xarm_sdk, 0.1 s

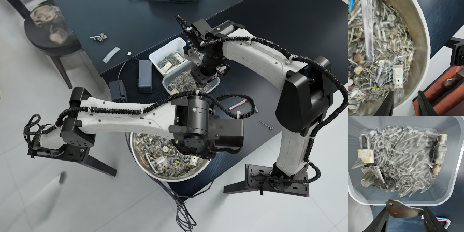R 296 -94 105, 7 7 -100, 72 -69 0, 46. L 34 -103 149, 3 -16 -99, -17 -97 15, 32. Camera -118 -46 770, 37 5 -93, 14 -99 0
right.set_servo_cartesian([295.9, -94.5, 105.4, -180.0, -5.7, 46.4])
right.set_gripper_position(420)
left.set_servo_cartesian([34.3, -102.5, 148.6, 171.2, -2.9, -9.2])
left.set_gripper_position(293)

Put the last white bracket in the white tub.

right.set_gripper_position(8)
left.set_servo_cartesian([23.9, -94.5, 146.8, 172.7, -1.5, -9.4])
left.set_gripper_position(296)
